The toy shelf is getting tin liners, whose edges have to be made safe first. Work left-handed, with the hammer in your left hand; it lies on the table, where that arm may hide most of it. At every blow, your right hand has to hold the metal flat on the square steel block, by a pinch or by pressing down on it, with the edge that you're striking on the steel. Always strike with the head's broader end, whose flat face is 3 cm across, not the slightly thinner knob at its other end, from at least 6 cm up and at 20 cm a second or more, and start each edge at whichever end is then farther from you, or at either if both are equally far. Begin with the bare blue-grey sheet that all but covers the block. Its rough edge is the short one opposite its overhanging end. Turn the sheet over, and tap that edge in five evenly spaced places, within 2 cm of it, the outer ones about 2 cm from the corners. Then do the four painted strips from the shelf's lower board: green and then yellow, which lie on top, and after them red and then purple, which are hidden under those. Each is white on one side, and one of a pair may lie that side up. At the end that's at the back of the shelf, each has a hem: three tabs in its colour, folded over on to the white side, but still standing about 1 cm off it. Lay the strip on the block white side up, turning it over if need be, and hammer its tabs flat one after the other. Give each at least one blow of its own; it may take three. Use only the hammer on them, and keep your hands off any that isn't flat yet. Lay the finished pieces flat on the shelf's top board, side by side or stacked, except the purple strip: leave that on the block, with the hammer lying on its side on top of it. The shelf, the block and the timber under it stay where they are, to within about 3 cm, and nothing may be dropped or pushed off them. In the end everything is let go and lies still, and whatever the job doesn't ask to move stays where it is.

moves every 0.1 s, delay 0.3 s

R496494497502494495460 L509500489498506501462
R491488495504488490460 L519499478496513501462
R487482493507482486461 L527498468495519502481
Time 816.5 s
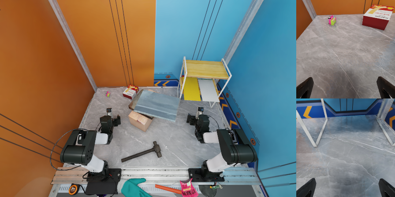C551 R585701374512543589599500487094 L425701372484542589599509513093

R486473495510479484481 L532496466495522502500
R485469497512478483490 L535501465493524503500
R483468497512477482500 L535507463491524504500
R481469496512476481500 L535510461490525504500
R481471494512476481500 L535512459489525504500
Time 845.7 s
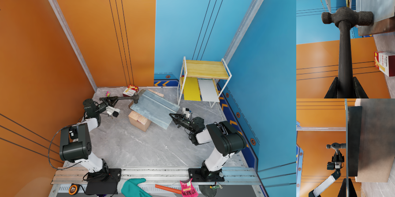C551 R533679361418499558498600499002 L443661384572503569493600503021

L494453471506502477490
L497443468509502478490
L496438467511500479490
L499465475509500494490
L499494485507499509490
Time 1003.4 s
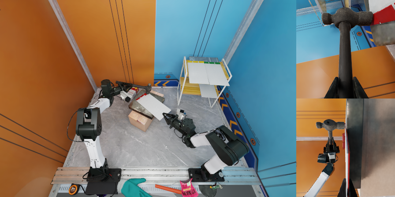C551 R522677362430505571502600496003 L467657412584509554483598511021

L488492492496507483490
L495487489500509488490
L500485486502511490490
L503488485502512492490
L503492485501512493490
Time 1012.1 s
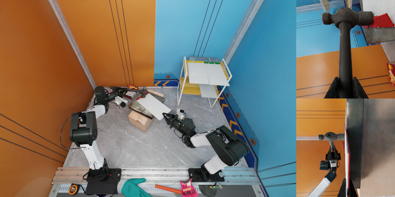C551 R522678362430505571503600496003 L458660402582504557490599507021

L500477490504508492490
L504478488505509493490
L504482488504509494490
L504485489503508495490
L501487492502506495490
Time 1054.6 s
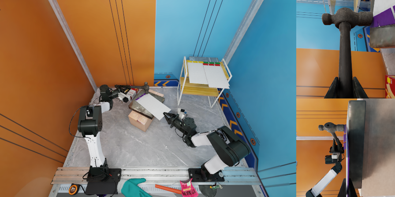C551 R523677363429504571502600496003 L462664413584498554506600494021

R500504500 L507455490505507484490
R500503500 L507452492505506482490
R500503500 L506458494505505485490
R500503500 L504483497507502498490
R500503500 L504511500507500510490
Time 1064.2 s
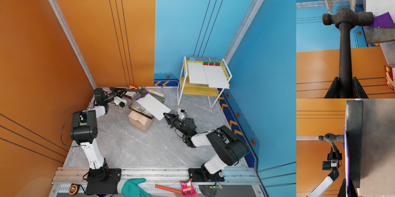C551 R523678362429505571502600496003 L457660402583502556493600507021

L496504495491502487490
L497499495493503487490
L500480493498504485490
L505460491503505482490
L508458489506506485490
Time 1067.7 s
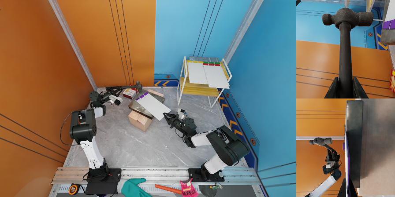C551 R523678362429505571503600496003 L450652401581487557515599501021

hold
hold
hold
hold
hold
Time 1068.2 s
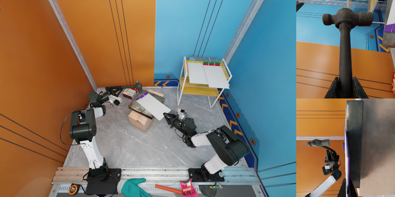C551 R523678362429505571503600496003 L450651399582485555517599502021

L499498501
L499498501
L499498501
L500498501
L500498501
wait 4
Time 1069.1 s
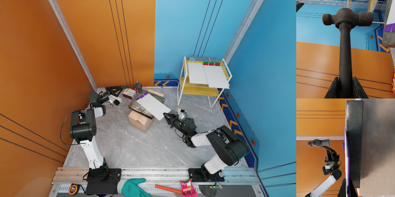C551 R523678362429505571503600496003 L450651400583485554517599502021

R500499500501500499498 L498498495497498494490
L496496489494497489490
L494495484491496484490
L492495481490494481490
L490488480491493480490
L488479480493492479490
L490488483498491493490
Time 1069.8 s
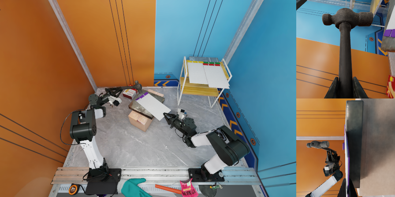C551 R523678362429505571503600496003 L450653397581483555525597494021

L492498486505492507490
L495512488509494520490
L498529491507496526490
L501544492503498530490
L503552490501500532490
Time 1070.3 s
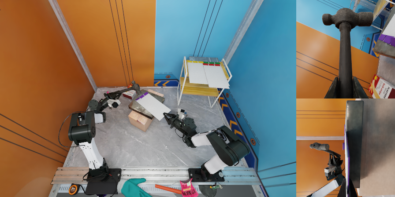C551 R523678362429505571503600496003 L447657394575482563536592483021

L505553487501502533490
L506551485502503533490
L506541486499504520490
L503534488494504505490
L501537489490503499490
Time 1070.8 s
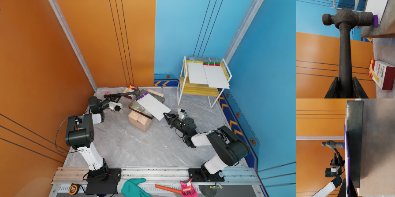C551 R523677362429505571503600496003 L446663394574500567507599493021

L501522488491504492490
L502506488493505486490
L503502488495505487490
L506482487500506485490
L509462485506507483490
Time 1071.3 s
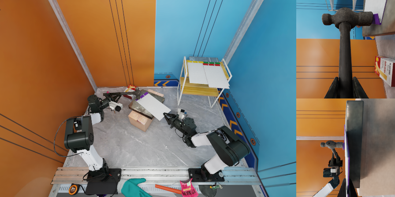C551 R523677362429505571503600496003 L446662394574500568503600496021

L510460484508507486490
L510455484510507485490
L509452486510506483490
L508460488509504486490
L507485491507503499490
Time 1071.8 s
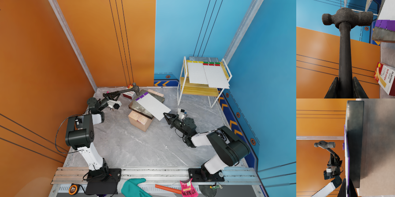C551 R523677362429505571503600496003 L445657394572488568523597492021

L505510494506500512490
L503530496504499521490
L504544496501500527490
L504550494500500530490
L503551490501501532490
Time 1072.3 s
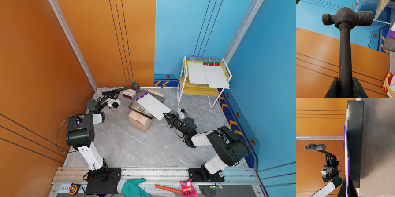C551 R523677362429505571504600496003 L447651392574481565529596496021

L504548487502502533490
L505547485503503534490
L504540487499503520490
L501532489494503505490
L498535490490502499490
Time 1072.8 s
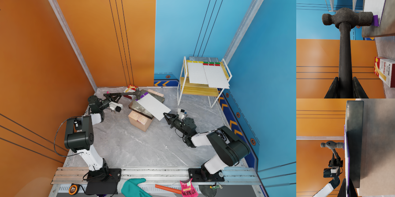C551 R523677362429505571503600496003 L447661393574501567498600501021

L499520490491503492490
L500504489494504486490
L501500489496504487490
L504481488501506485490
L508461486507507483490
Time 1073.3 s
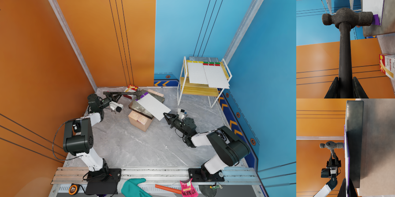C551 R523677362429505571503600496003 L448660392574502567494600504021

L510460484509508486490
L511454483511508484490
L511451484512507483490
L509459486510505486490
L508485489508503499490
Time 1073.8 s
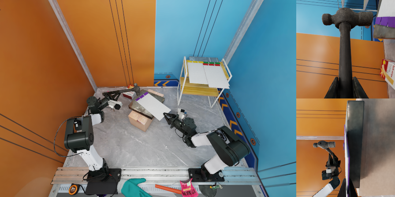C551 R523677362429505571504600496003 L446654393572490569514599500021

L506509492506501512490
L503530495503500522490
L505544495501500528490
L504549492500500530490
L504548489500501532490
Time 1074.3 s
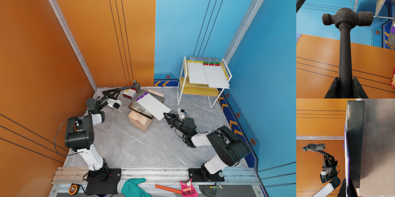C551 R523677362429505571504600496003 L448649391574481565520598505021

L504546486499502531490
L505547485497503529490
L502543488495503517490
L499538490493503506490
L496530491491503495490
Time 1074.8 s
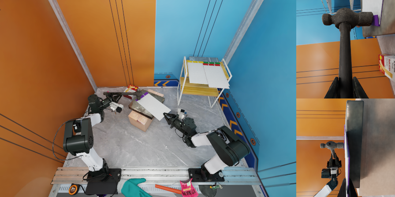C551 R523678362429505571503600496003 L449659392574503567490599507021

L496519492491503489490
L492510491492504484490
L490499489495505484490
L491489487499506485490
L498484485503507490490
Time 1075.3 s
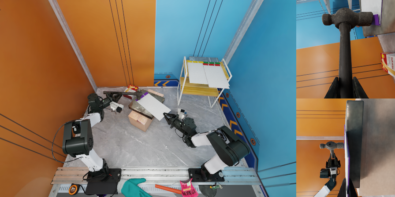C551 R523678362429505571503600496003 L449659392574503567489599507021

L505480483506509492490
L508482482505510494490
L508487482504510495490
L505490484503508495490
L503492486503507496490
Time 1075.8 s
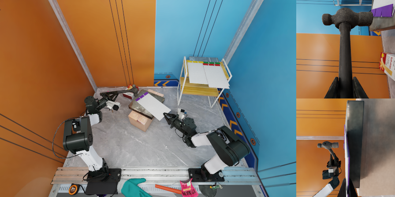C551 R523677362429505571504600496003 L442656393571494570506600502021

L502493488502506496490
L501494489502505496490
L502495490502505497490
L502497491502504498490
L503500492502503499490
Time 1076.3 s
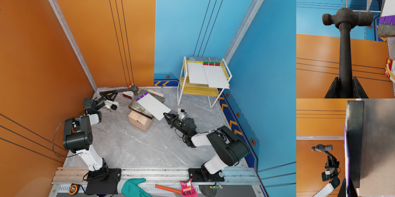C551 R523677362429505571504600496003 L442652391574487567514599503021

L503501493
L503503494
L502504495
L502505496
L501506497
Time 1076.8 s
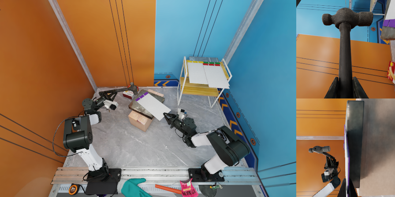C551 R523677362429505571504600496003 L442650390575484565517598505021

L500506498
L500505500
L499502501
hold
hold
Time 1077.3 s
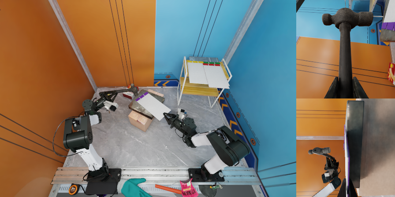C551 R523677362429505571504600496003 L443650388576484563516598505021

hold
L512483504501501493490
L526466508503504486490
L523482508504502496490
L516500507505501508490
L503521504504498519490
L497535505502497526490
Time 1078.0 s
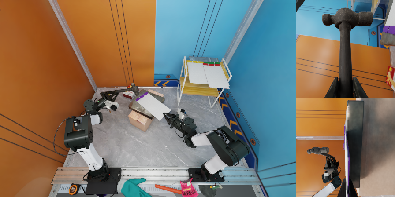C551 R523677362429505571504600496003 L446650389576481562522598502021

L498541502502498529490
L502540496503500532490
L505536492500502530490
L505543492495503528490
L501539494494502516490
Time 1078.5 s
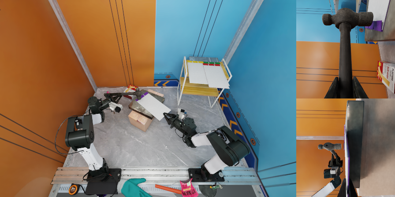C551 R523677362429505571503600496003 L448662392577498564503600500021

L498534495494502507490
L496525496493502497490
L495515496492502490490
L489503496492503483490
L485489495494504480490
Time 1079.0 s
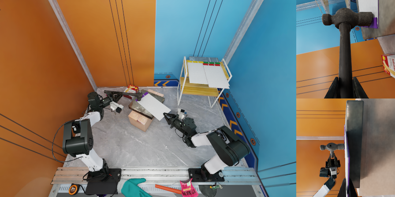C551 R523678362429505571503600496003 L450658391578505563484598511021

L483473492498505479490
L485457489504507478490
L497456486508509485490
L507465484508510493490
L512477486507510499490
